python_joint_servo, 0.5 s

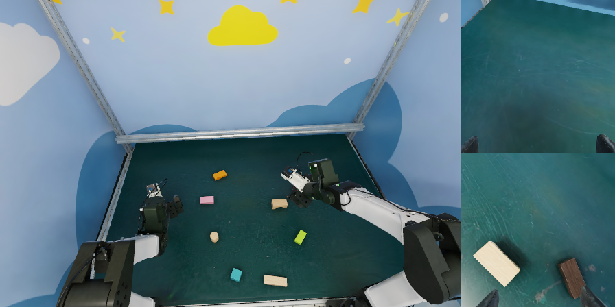R joints 15 91 54 -16 -10 -32, 382 -178 102, 53 30 -79, 70 -68 21, 72. L joints -2 90 24 35 -11 -12, 381 329 75, 84 18 -50, 25 -97 8, 92. Camera -45 65 832, 65 -1 -76, -5 -100 -3
right.servo_j([0.268, 1.596, 0.940, -0.274, -0.169, -0.562])
right.gripper.move(0.072)
left.servo_j([-0.028, 1.570, 0.424, 0.603, -0.191, -0.207])
left.gripper.move(0.092)

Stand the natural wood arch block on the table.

right.servo_j([0.338, 1.809, 1.274, -0.693, -0.218, -0.892])
right.gripper.move(0.064)
